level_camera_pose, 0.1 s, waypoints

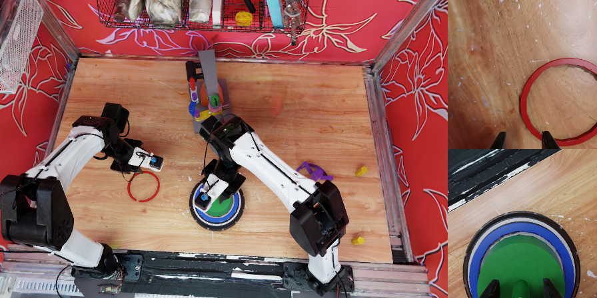R -27 765 173, -28 86 -43, -84 0 55, 37. L -263 836 282, 25 97 -8, -28 0 -96, 28. Camera 890, -1 93 38, 100 1 0
R493691293472586457416500555037 L434709321525597492472500404028

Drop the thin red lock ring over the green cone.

R496688297473586458416501555037 L434709321524597493472500404028
